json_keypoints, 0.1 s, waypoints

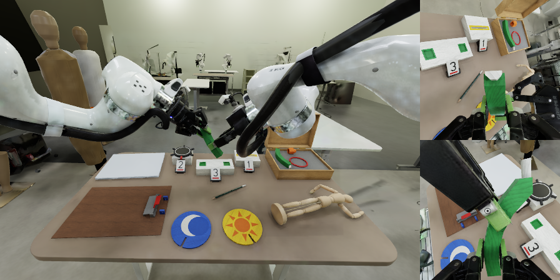R 447 -7 255, 23 71 -66, 91 -40 -10, 23. L 475 26 290, 25 -71 -66, -23 -71 67, 25. Camera -87 5 555, 89 0 -46, 1 -100 1
{"right": {"points": [418.5, -91.8, 334.8, 427.0, 1.8, 257.1, 466.3, -15.2, 252.8]}, "left": {"points": [444.6, 110.6, 369.2, 469.9, 10.1, 304.8, 480.4, 41.8, 274.9]}}

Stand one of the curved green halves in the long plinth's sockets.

{"right": {"points": [418.7, -93.4, 337.2, 420.0, 2.9, 259.9, 473.3, -20.3, 254.0]}, "left": {"points": [444.7, 110.2, 370.8, 473.4, 19.2, 297.3, 478.1, 33.5, 284.1]}}
